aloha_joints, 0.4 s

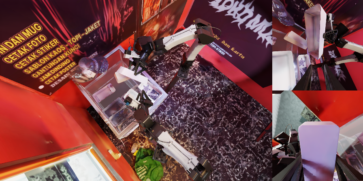R joints 23 89 53 18 -51 33, 331 -24 236, 24 95 -19, 62 -30 -72, 77. L joints -24 56 36 -1 41 -38, 238 82 241, 37 -89 -27, -48 -43 76, 31. Camera 196 300 1022, 9 -27 -96, -94 -33 0
[-0.416, 0.975, 0.621, -0.013, 0.720, -0.670, 0.33, 0.408, 1.545, 0.918, 0.316, -0.894, 0.584, 0.83]

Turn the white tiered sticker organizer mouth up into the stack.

[-0.390, 0.939, 0.557, 0.230, 0.885, -0.898, 0.35, 0.444, 1.531, 0.742, 0.717, -0.945, 0.949, 0.70]
